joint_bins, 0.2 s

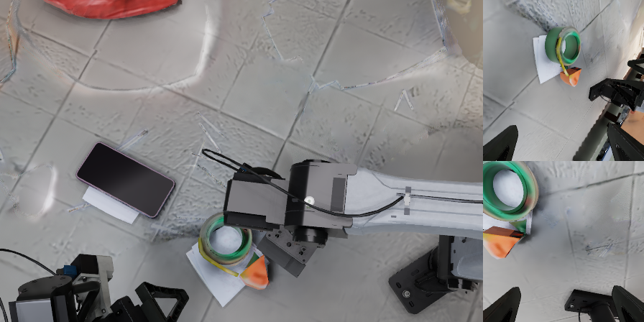R joints 50 89 74 -77 4 29, 174 -123 142, 2 -9 -100, 37 -93 10, 92. L joints -25 66 50 -53 38 -35, 175 114 168, 0 -68 -73, 4 -73 68, 92. Camera 114 24 950, 23 -14 -96, -53 -85 0

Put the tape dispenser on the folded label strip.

done
